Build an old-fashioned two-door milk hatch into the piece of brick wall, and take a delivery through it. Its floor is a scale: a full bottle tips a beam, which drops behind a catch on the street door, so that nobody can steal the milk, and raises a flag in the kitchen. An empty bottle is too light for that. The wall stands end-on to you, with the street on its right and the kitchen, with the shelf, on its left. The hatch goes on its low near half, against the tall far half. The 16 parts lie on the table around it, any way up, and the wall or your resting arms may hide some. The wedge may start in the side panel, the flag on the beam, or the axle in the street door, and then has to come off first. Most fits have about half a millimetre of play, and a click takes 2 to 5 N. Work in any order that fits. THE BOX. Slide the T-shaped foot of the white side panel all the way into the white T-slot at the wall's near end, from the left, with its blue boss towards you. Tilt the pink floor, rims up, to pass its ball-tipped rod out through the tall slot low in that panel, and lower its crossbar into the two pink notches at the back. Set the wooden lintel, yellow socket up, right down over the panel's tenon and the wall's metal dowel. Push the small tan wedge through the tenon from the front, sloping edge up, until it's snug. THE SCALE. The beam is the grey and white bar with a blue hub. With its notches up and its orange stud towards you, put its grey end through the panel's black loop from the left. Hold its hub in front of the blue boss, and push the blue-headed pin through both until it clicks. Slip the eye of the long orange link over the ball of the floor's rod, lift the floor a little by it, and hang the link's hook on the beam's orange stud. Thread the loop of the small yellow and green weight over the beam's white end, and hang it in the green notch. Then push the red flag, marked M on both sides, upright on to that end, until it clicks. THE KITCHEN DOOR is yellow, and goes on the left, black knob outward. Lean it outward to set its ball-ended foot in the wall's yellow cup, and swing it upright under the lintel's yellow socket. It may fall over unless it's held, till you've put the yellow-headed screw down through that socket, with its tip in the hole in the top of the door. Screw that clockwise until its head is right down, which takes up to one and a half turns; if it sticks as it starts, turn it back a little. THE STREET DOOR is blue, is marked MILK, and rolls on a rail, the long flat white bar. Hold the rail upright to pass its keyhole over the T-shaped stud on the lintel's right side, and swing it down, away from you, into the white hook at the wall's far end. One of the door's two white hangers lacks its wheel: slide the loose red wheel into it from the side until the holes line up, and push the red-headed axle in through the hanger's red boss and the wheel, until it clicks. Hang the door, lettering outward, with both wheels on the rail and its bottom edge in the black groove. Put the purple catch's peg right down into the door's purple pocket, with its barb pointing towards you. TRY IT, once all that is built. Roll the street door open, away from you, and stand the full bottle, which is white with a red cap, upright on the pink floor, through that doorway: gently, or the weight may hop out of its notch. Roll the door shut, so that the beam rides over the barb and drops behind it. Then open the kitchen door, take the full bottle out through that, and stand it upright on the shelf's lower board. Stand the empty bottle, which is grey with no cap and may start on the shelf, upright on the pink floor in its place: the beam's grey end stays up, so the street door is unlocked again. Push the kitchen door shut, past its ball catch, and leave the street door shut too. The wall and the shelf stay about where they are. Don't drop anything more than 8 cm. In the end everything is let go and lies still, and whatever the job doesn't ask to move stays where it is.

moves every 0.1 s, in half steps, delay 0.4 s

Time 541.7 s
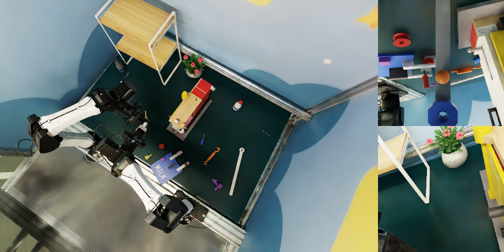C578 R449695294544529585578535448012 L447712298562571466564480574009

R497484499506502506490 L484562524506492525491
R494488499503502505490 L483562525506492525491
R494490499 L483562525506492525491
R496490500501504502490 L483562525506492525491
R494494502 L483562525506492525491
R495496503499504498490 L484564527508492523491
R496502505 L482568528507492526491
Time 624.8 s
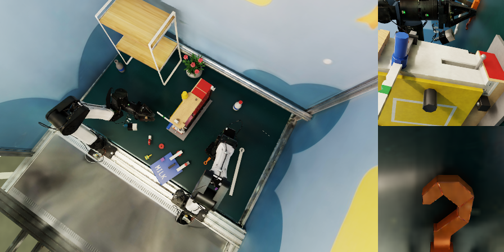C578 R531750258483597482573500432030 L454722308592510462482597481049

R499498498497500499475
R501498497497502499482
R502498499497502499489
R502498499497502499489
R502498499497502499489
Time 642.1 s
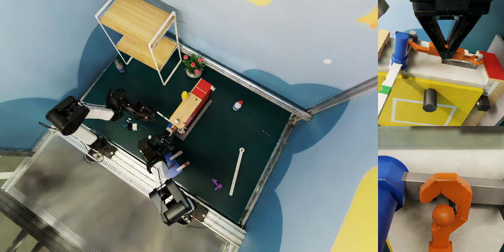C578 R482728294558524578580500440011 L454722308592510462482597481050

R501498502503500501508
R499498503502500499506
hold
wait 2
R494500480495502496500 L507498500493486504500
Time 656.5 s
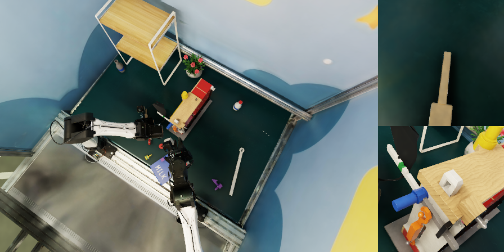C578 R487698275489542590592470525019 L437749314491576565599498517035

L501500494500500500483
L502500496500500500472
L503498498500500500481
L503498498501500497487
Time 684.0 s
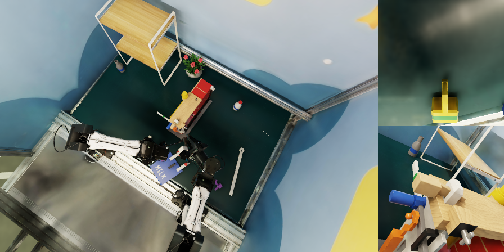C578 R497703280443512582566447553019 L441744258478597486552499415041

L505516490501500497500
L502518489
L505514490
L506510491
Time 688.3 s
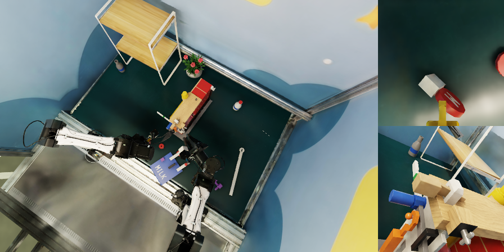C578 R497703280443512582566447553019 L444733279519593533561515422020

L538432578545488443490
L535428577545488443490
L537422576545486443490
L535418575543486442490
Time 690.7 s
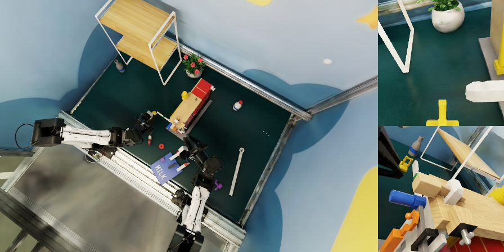C578 R497703280443512582566447553019 L455719313553529580579516441020

L508472505502498485490
L507478503502498489490
L504484502500500493490
L501492502
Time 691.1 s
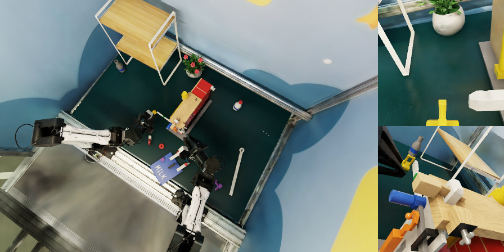C578 R497703280443512582566447553019 L455718314553528580580514442020

hold
hold
hold
hold
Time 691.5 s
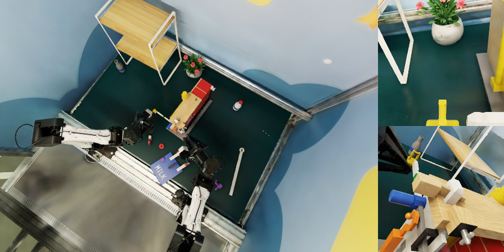C578 R497703280443512582566447553019 L456715314555524580581510442020

hold
L499504498
L497506499
L497504499
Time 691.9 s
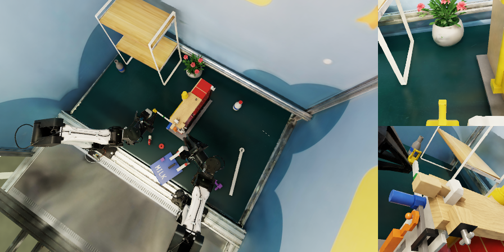C578 R497703280443512582566447553019 L456714315555524580581509442020

hold
hold
hold
hold
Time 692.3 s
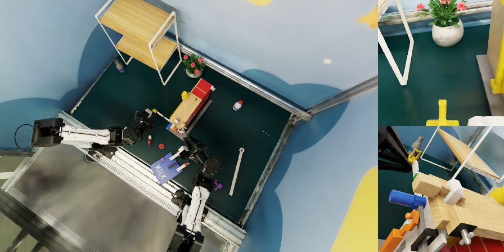C578 R497703280443512582566447553019 L456714315555524580581510442020

hold
hold
L505504497
L509506492497500499490
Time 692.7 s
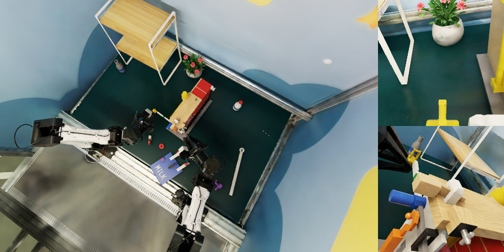C578 R497703280443512582566447553019 L456714315555524580581510442020

L512508490496500500490
L517510489494500502490
L515512490
L512516490
L506516491
L506512491
L505510492
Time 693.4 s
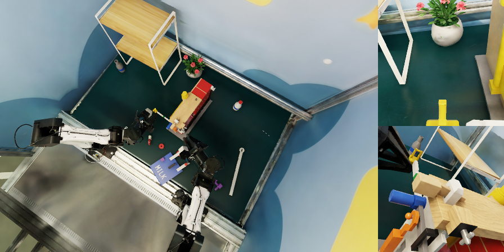C578 R497703280443512582566447553019 L457714314554525580581508442020

L506508494
L504508495
L503504498
hold
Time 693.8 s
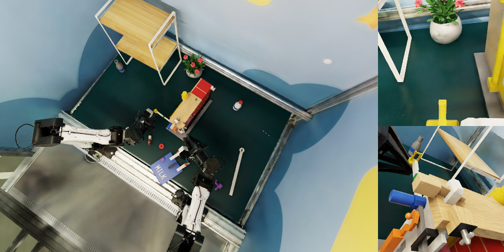C578 R497703280443512582566447553019 L458715314554526580581508442020

hold
hold
hold
hold
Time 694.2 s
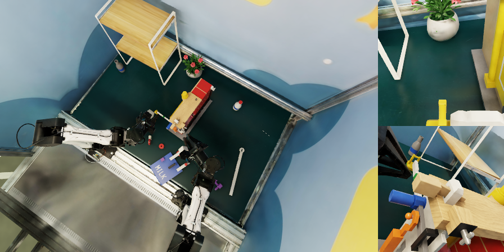C578 R497703280443512582566447553019 L458716313555527579581509441020

hold
L505500497
L510502494499498498490
L510500494
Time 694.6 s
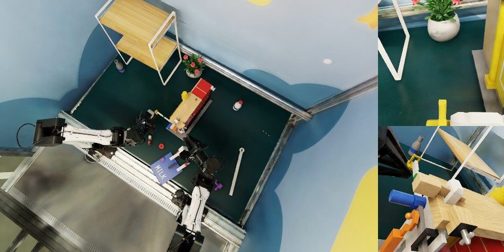C578 R497703280443512582566447553019 L458716313554527580581509442020

L509502492
L507502493
L509502492
L511502491
L511502491
L510502494
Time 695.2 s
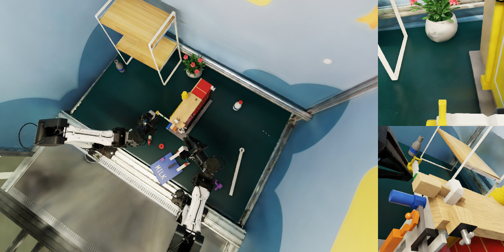C578 R497703280443512582566447553019 L460716312554527580581508442020

L510504494
L510504494
L509504492
L511502491
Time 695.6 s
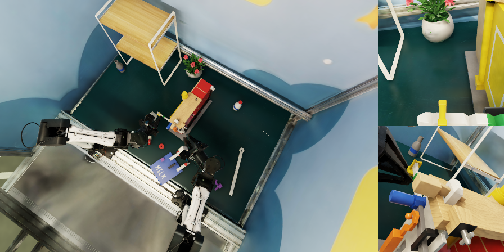C578 R497703280443512582566447553019 L462716310554527580581508442020

L511502491
L511502491
L509504492
L509506492
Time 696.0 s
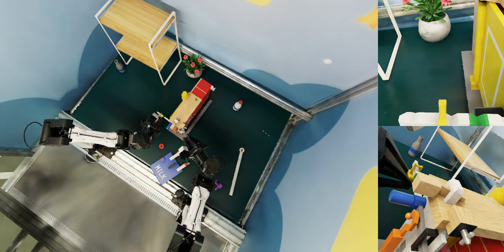C578 R497703280443512582566447553019 L464716309554527580581508442020

L509504492
L507504496
hold
hold
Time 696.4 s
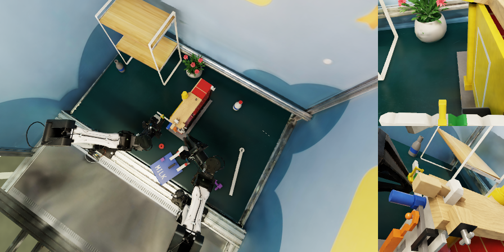C578 R497703280443512582566447553019 L466716307554526580581507442020

L498504501
L498504501
hold
hold
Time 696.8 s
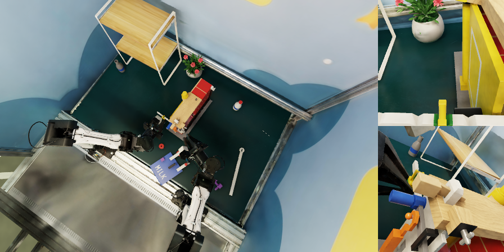C578 R497703280443512582566447553019 L468716306554527580581507442020

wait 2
L503502501494502494490
L504506502490500488490
L504508500486500485490
L506510498486502485490
L504514500491504489490
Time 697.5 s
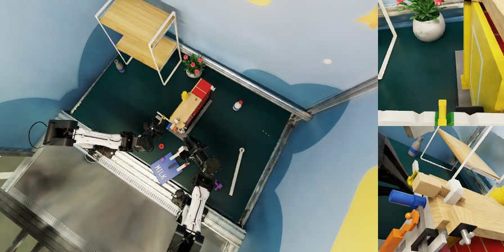C578 R497703280443512582566447553019 L468717307554527580582508443020

L503518501494504494490
L501522502
L495526503498502501490
L495524503
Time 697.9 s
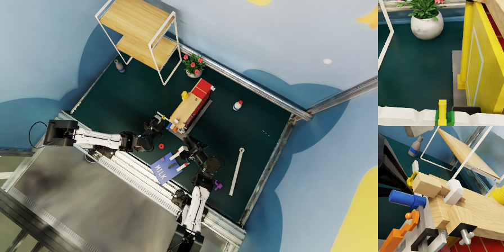C578 R497703280443512582566447553019 L468717306555527579582501443020

L495520503
L495516503
L494514502
L492514503
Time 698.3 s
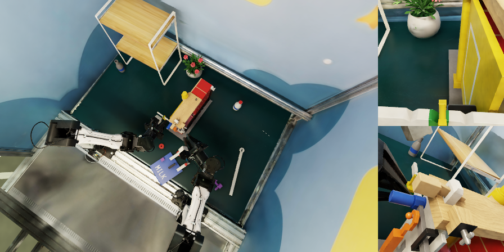C578 R497703280443512582566447553019 L469719306555527579582499443020

L492514503
L495512503
L499506503
hold
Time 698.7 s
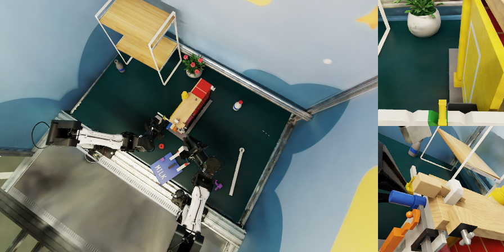C578 R497703280443512582566447553019 L469719306555527579582499443020

hold
hold
hold
hold
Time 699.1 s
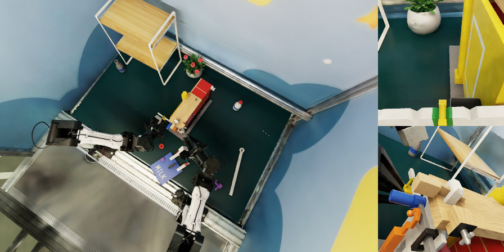C578 R497703280443512582566447553019 L468721306556528578582498442020

L498500501501500502514
L497502499501500502510
L497500499501500502509
hold
hold
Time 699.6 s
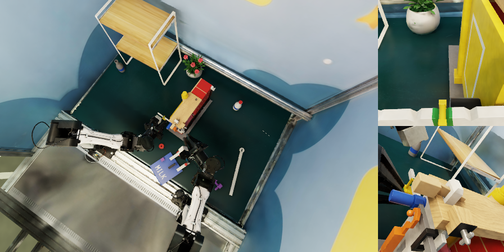C578 R497703280443512582566447553019 L468721306556528578581498442020

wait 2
L481500486499496503500
L461502472499492506500
L442496454499490506500
L431488440498492504500
L444486460498490501500
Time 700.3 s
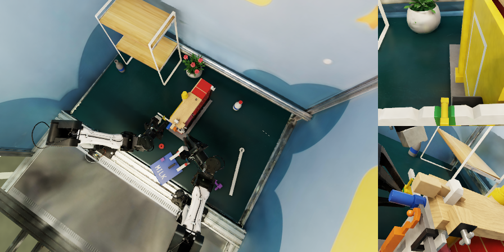C578 R497703280443512582566447553019 L468721306556528578581499442030

L448498471493486504500
L452506476490482506500
L458504472484480505500
L462500470481478503500
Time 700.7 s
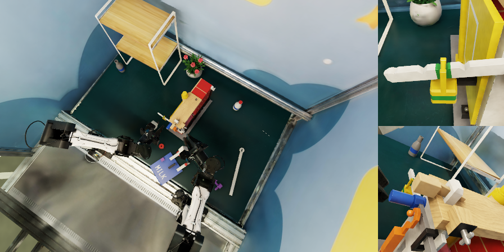C578 R497703280443512582566447553019 L462720298555530578581501442030

L457508477478474507500
L451520479479470511500
L447526472474468514500
L444528464467466516500
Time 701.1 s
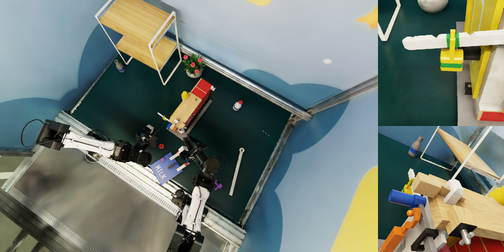C578 R497703280443512582566447553019 L457721293550537578584499446030

L442530457464464518500
L439530453462460519500
L438532451462460522500
L441528455465462520500
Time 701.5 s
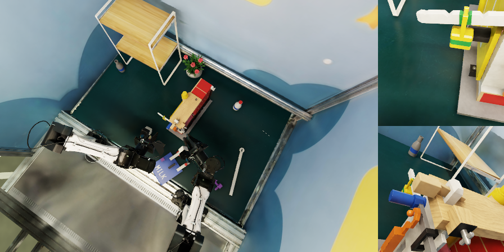C578 R497703280443512582566447553019 L455722289541545579590496456030

L447520465471468518500
L453514471477474517500
L460512474482478516500
L465510475485482517500
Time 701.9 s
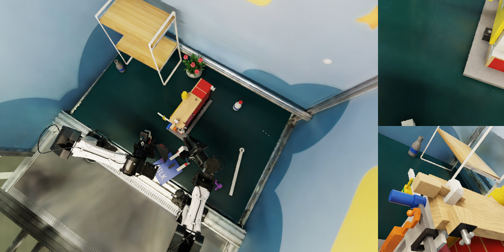C578 R497703280443512582566447553019 L451727280525564573596492473030

L469508477488486515500
L472502482492490514500
L473502484494490513500
L476500484492490514500
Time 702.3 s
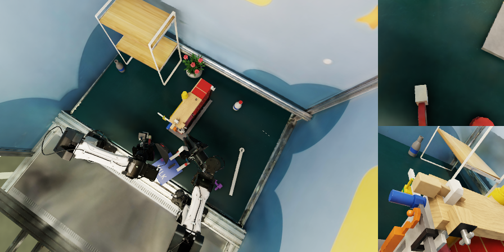C578 R497703280443512582566447553019 L448730275515574565599493486030

L475502483491488513500
L475500487496490512500
L477498493499494513500
L477496498502496511500
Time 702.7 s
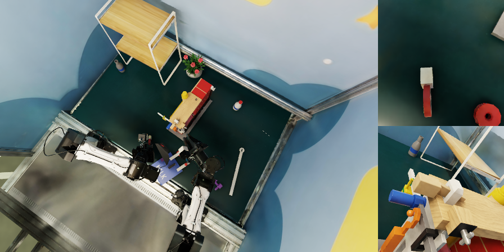C578 R497703280443512582566447553019 L447731272511578561599494490030

L478494500502496511500
L479492501504498510500
L479492501505498511500
L482492502504498510500
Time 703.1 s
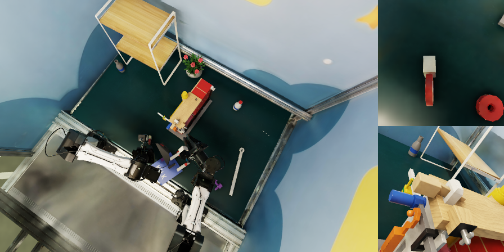C578 R497703280443512582566447553019 L446733270508581558600494494030

L485494502503498508500
L488498503503498505500
L494500502
hold
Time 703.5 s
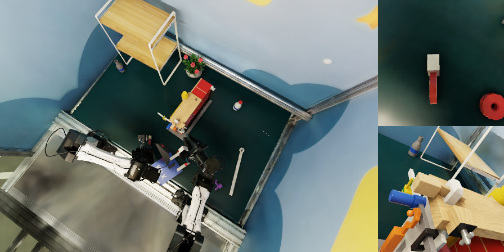C578 R497703280443512582566447553019 L445732270507581558600496495030

hold
hold
hold
hold
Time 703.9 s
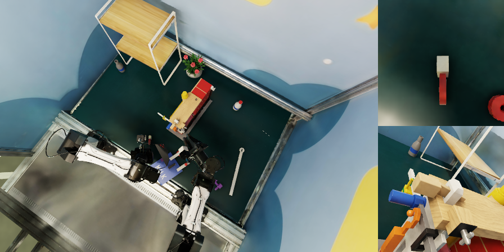C578 R497703280443512582566447553019 L443732270503581559600499496030

L513520513498502497500
L523538525497502492500
L522540527497504492500
L514544534
L511540533500504496500
L510536534502502496500
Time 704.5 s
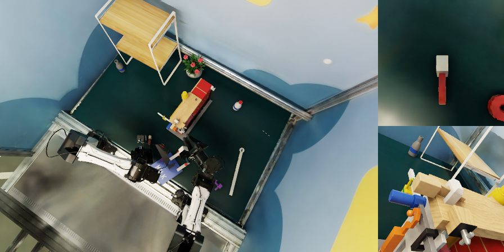C578 R497703280443512582566447553019 L444733270504581559600499496030

L510524527
L508520523503502498500
L502520522
L497522525
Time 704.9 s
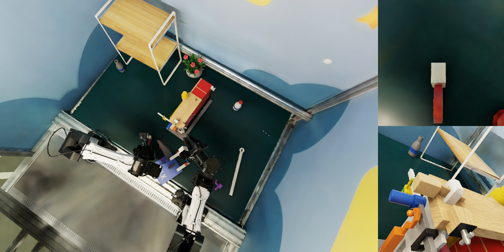C578 R497703280443512582566447553019 L444738273504582557600498496030

L497520525
L498518523504502502500
L498516523
L496518524
